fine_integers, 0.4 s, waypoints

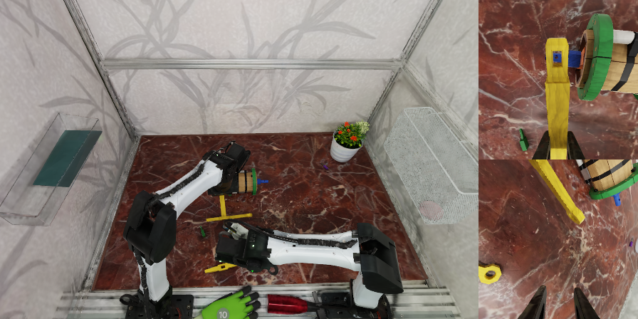R 179 -3 116, 62 -13 -78, 62 -53 58, 27. L 351 120 123, 29 10 -95, 14 -99 -6, 15. Camera -124 66 885, 63 -1 -78, -1 -100 1
17905,-322,11618,23231,12115,7161,2666,35092,11986,12326,-30204,-1974,-4628,1533

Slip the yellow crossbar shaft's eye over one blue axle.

20440,-2447,15062,24691,7480,11350,2562,36649,8137,17680,-29919,-7859,-7807,0
